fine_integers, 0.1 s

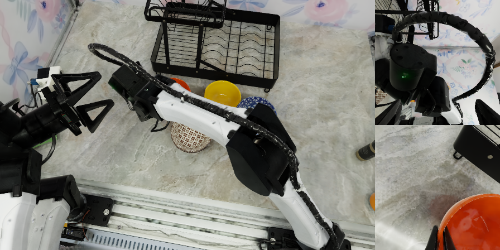R 322 149 60, 52 12 -85, 52 -83 20, 7. L 205 212 281, 71 -70 -2, 1 -2 100, 93. Camera -39 -8 718, 42 7 -91, 16 -99 0
32237,14920,6045,28355,9034,8585,666,20548,21165,28077,15018,6196,6196,9300

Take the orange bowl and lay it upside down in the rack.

33172,15334,9669,28759,9257,9528,0,20539,21161,28095,15018,6188,6201,9300
